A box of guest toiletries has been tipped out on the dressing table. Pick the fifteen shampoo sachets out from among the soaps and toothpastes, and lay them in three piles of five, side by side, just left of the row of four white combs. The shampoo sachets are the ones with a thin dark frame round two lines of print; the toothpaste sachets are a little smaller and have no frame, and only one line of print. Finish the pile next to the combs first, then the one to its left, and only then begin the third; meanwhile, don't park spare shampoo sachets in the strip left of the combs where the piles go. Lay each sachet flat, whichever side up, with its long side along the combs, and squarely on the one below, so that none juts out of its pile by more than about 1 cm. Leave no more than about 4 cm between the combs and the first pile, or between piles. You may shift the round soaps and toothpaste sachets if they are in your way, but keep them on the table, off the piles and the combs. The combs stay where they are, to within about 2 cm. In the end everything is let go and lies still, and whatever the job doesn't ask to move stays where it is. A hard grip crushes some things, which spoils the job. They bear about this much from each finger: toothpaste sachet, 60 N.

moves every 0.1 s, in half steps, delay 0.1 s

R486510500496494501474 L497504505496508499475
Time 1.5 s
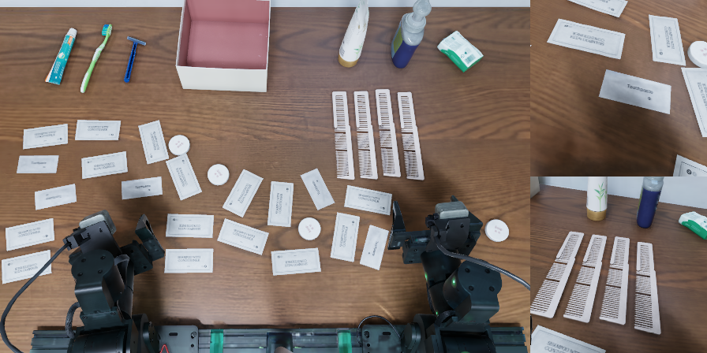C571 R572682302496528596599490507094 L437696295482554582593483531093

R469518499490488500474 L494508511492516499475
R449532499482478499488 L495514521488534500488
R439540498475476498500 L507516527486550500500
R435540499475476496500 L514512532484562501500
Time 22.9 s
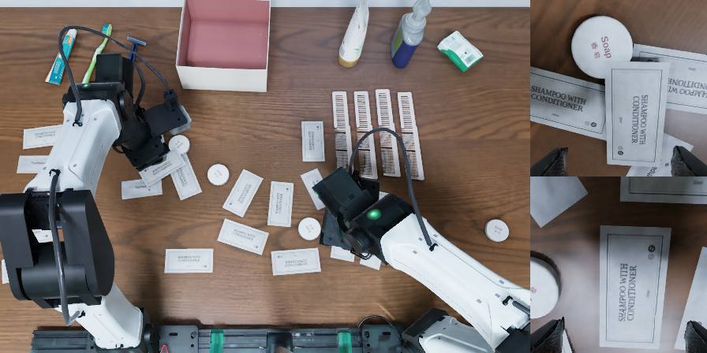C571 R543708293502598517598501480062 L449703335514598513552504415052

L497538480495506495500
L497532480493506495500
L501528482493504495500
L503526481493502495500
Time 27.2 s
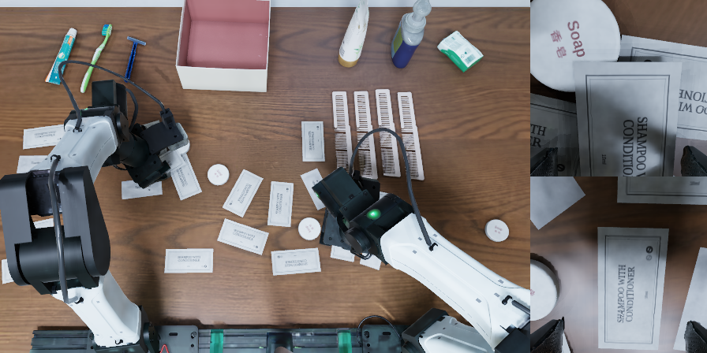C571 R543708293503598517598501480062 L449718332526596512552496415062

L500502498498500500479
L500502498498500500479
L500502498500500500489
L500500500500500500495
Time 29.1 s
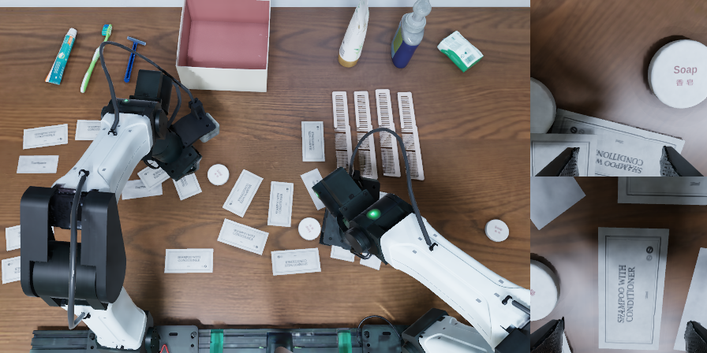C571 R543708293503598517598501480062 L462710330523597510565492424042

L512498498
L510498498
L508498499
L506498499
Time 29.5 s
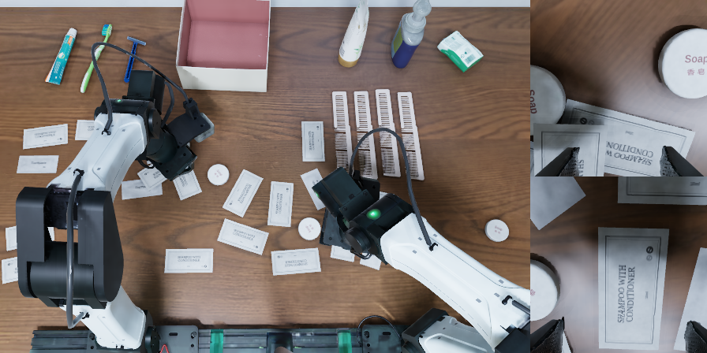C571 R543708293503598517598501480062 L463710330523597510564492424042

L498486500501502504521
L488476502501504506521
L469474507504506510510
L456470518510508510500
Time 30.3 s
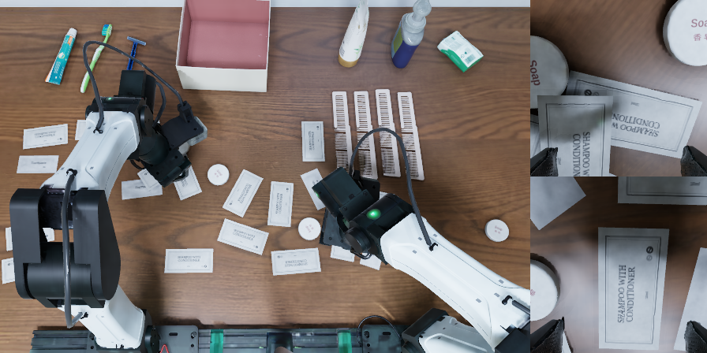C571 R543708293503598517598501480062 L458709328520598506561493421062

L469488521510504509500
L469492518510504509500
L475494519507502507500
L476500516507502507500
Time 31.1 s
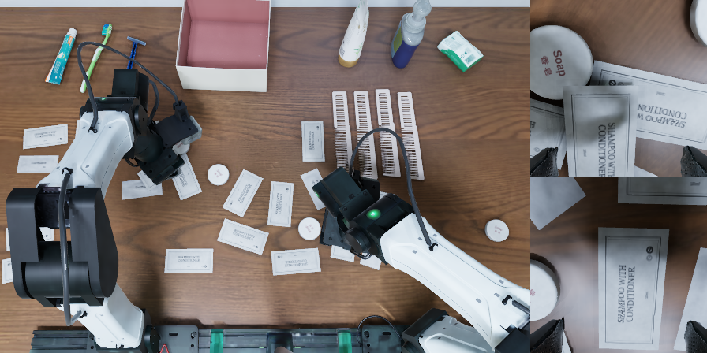C571 R543708293503598517598501480062 L455710330517598509559497419062

L484502503
L484502503
L485500505
L489498504
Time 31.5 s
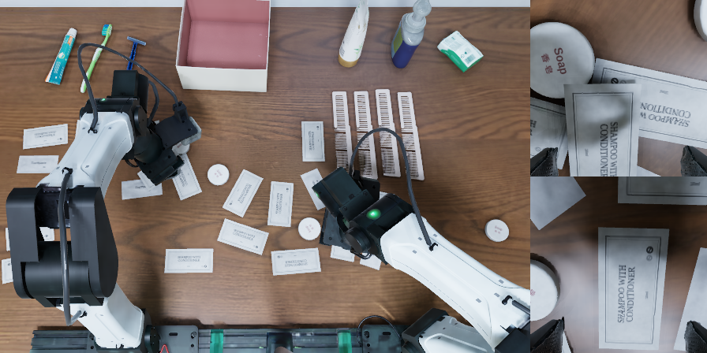C571 R543708293503598517598501480062 L454710330516598509559498419062

L492498503
L496498503
hold
hold
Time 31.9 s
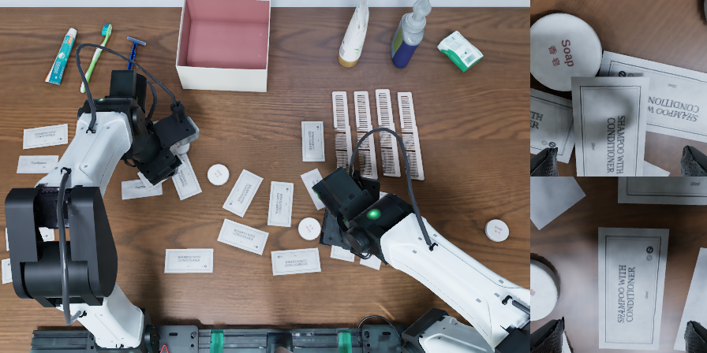C571 R543708293503598517598501480062 L453710330515598510559499419062

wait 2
L492502499504502499500
L483508495510504496500
L478518490511504496500
L484516487511506494500
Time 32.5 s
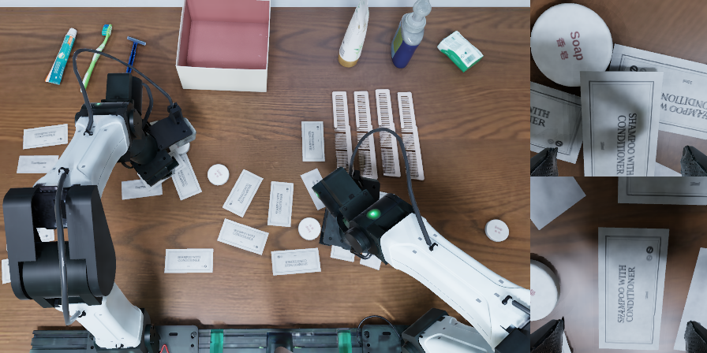C571 R543708293503598517598501480062 L450713330514598512559501419062

L495504493511506494500
L504492497509506494500
L508484501507504495500
L509480503507504495500
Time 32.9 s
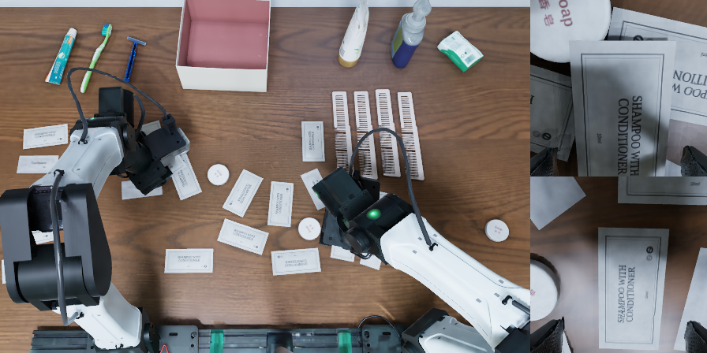C571 R543708293503598517598501480062 L448717328515598514557503418062

L509480505507502495500
L509488505507502495500
L509494505507502495500
L507502503505500495500
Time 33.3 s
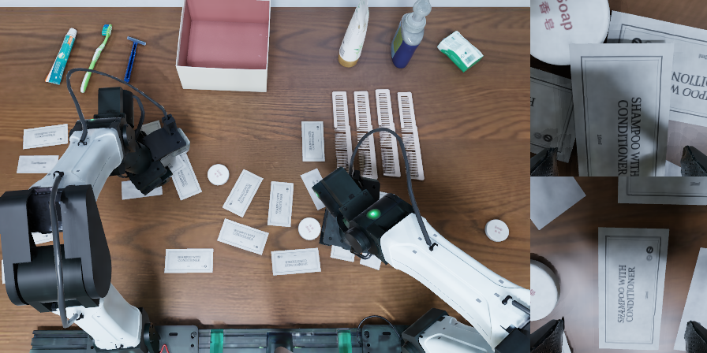C571 R543708293503598517598501480062 L448717329516598515557504418062

L506508499
L506504499
L506508497
L506512499
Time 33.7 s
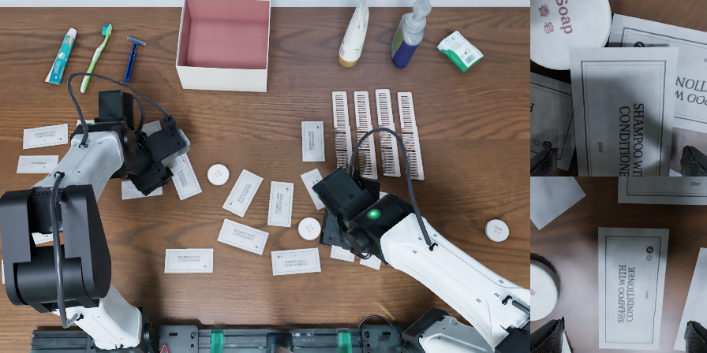C571 R543708293503598517598501480062 L448718329516597517557505418062

L506512497
L505510495
L505508495
L505506495
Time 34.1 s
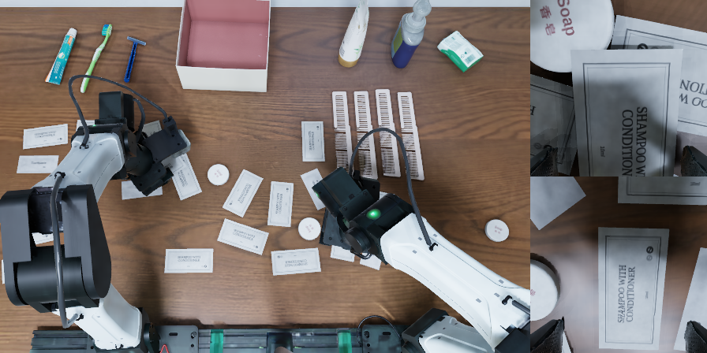C571 R543708293503598517598501480062 L448719330516597518557506418062

L505506495
L505508495
L504506497
L502506498
L502504498
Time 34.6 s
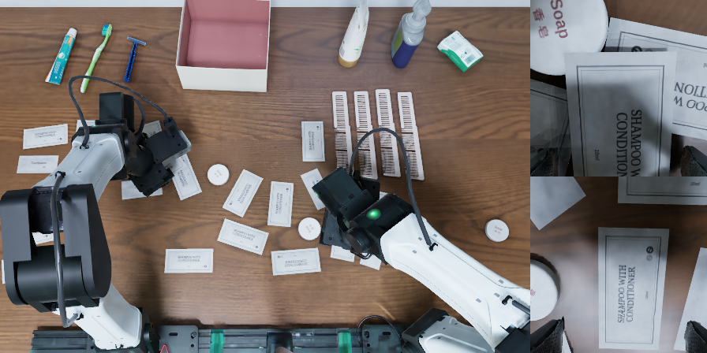C571 R543708293503598517598501480062 L449719329518597518557505418062

hold
hold
L500502500498500500479
L500502500498500500479
L500502500498500500490
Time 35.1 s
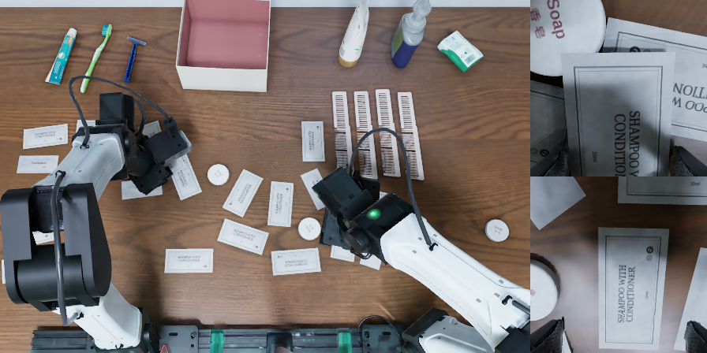C571 R543708293503598517598501480062 L449719329518597517557504418046

L498502500498500500495
L498502500500500500495
L498500500500500502495
L498470511511500502505
L497438521521500503500
L499426516517500503500
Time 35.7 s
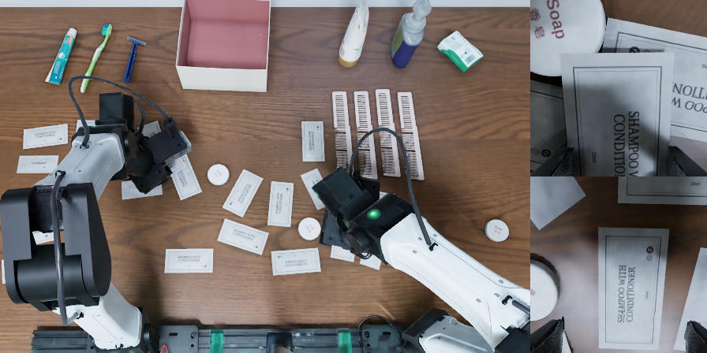C571 R543708293503598517598501480062 L449719329518597518557504418046

L498416513513498502500
L508418513509490503500
L516418522507482503500
L537426526507476503500
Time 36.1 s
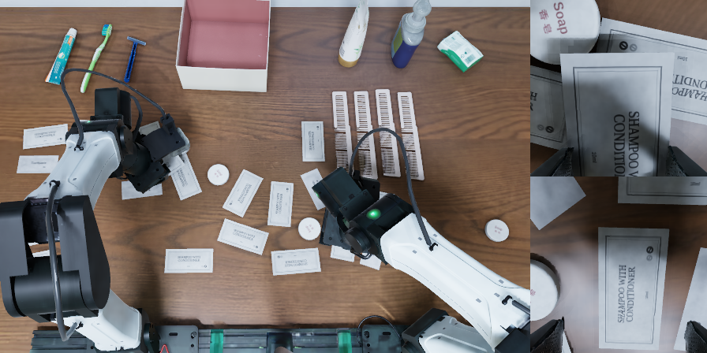C571 R543708293503598517598501480062 L449712327518597515560501420046

L558438529507474503500
L572452528507470503500
L574460528507468503500
L574466528509466503500
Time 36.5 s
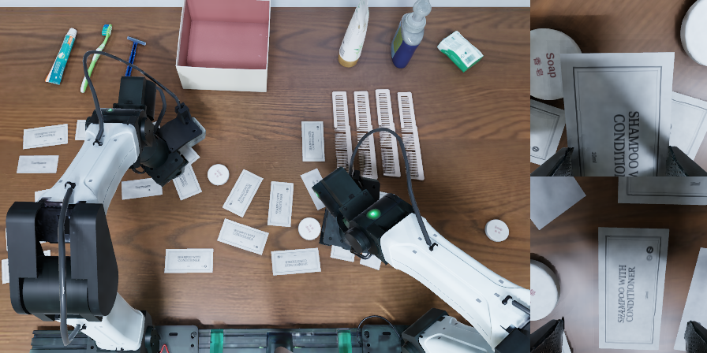C571 R543708293503598517598501480062 L461708329516598515567500426046

L573472526507464503500
L575478524505464503500
L576480528505464503500
L575480526505464503500
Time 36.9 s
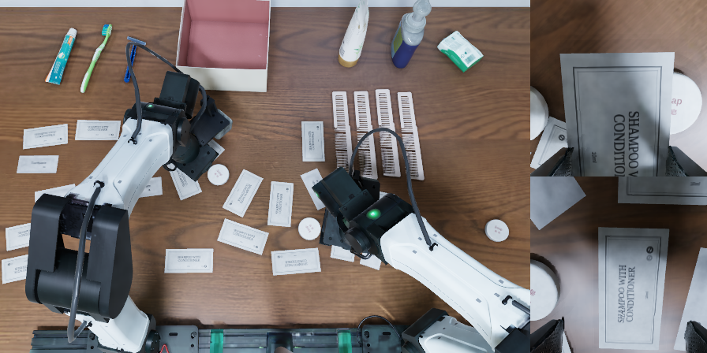C571 R543708293503598517598501480062 L474708331513598515577500436046

L576478528507462503500
L578478527507462503500
L578476527506464501500
L578476527506464501500
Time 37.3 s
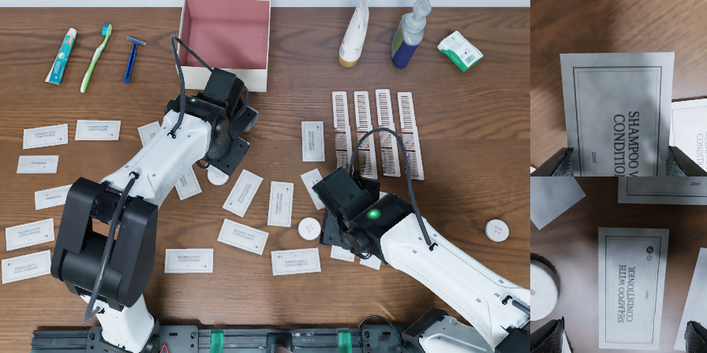C571 R543708293503598517598501480062 L487708333509598515585500447046

L578476527508464501500
L580476527508464501500
L579476525508466501500
L580478527508466501500
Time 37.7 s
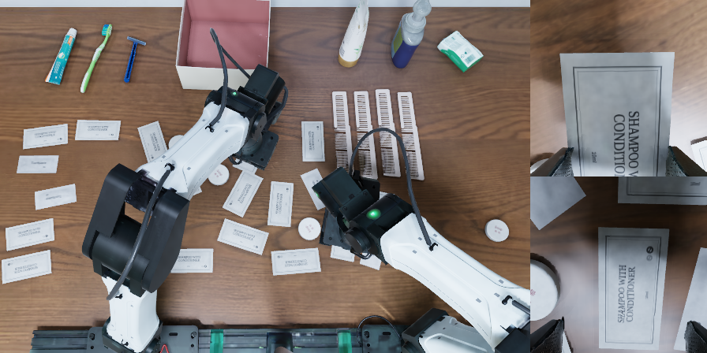C571 R543708293503598517598501480062 L500708334506599514592500460046

L582478527508466501500
L584478526510466500500
L583478524510466498500
L556478521510474498500
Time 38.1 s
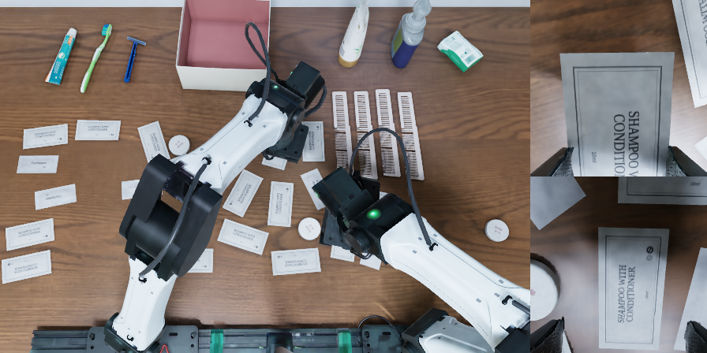C571 R543708293503598517598501480062 L514708337504599515596500474046

L550480520510476498500
L546480521510476500500
L552482520510478500500
L541482513510486500500
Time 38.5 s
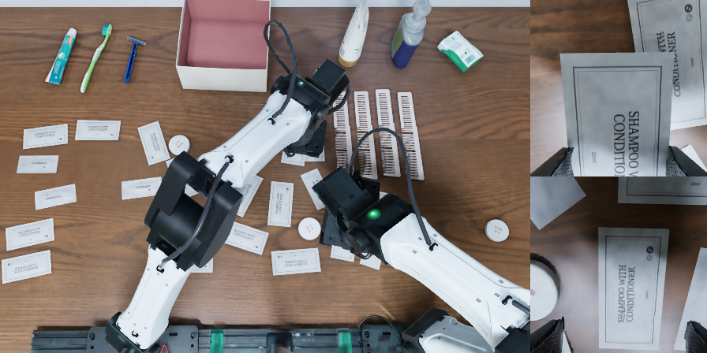C571 R543708293503598517598501480062 L521709338502599515599500484046

L533484513510488500500
L527482516510488500500
L529484515510488500500
L528484511510490500500
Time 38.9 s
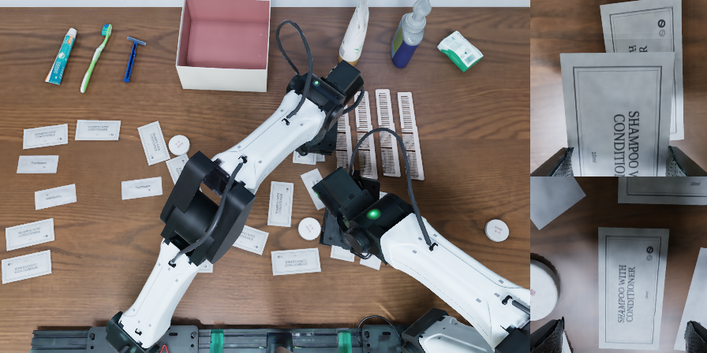C571 R543708293503598517598501480062 L525710339501599515599500490046

L526484510510492500500
L524486510510494500500
L522486510508494501500
L520488509508494501500
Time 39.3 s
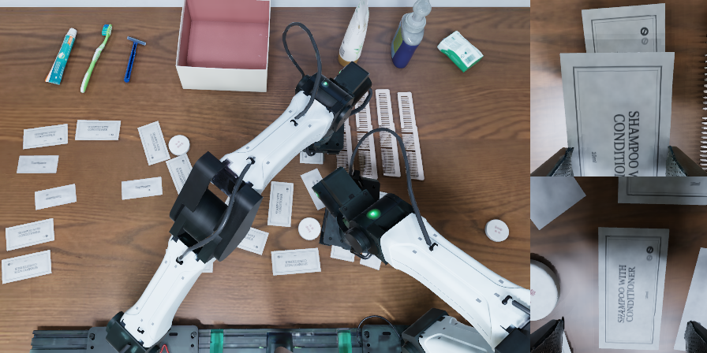C571 R543708293503598517598501480062 L528711340501599515600500493046

L516484509510496500500
L512480508510496500500
L510478509510498500500
L510478509510500500500
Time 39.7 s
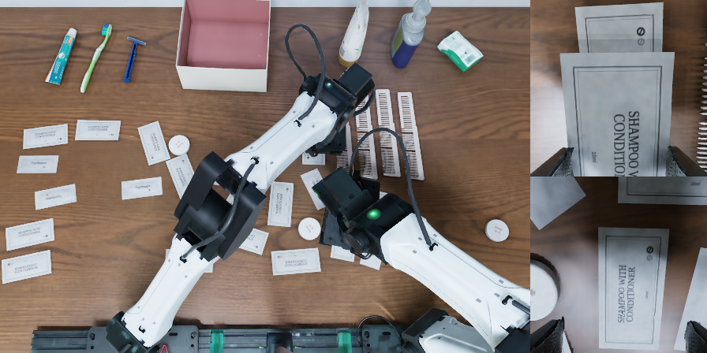C571 R543708293503598517598501480062 L529712339500599514600500495046

L510478509510500500500
L509478507508500501500
L507480507508500501500
L505484507506500501500
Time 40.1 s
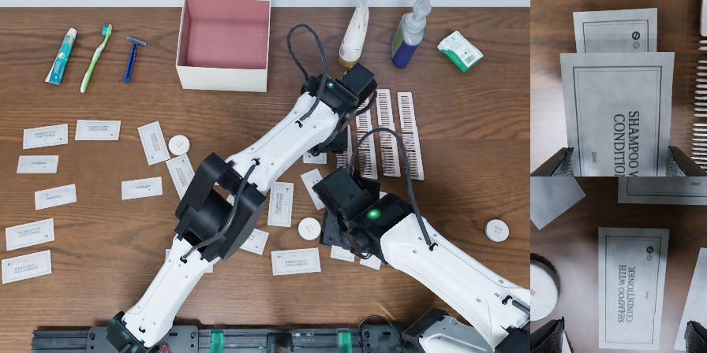C571 R543708293503598517598501480062 L530710340500598517600500495046

L500492502
L501492504
hold
hold
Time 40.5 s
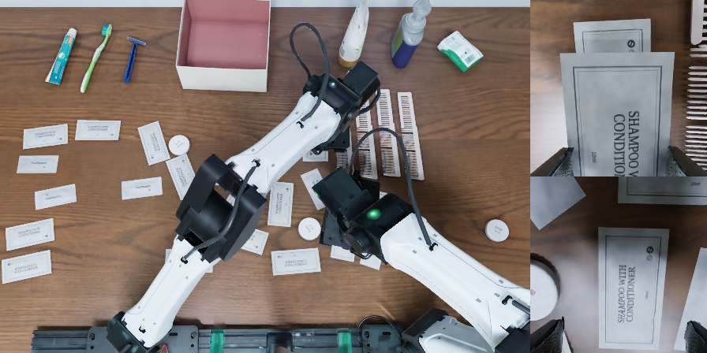C571 R543708293503598517598501480062 L530709341500598519600501495046

hold
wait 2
L499504508
L497508517500496500500
L496520525
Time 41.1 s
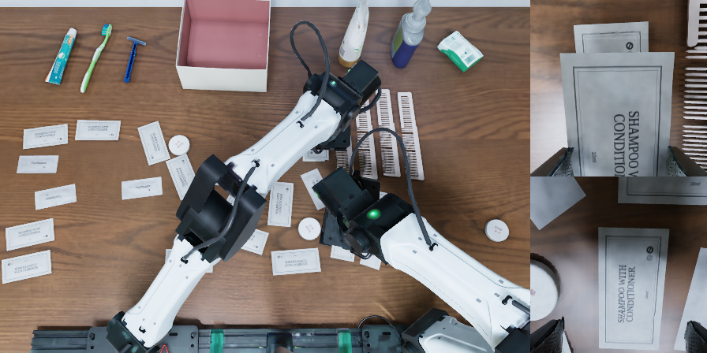C571 R543708293503598517598501480062 L531708342501598520600500495046

L492532526498494500500
L489530518
L484520515
L486508513
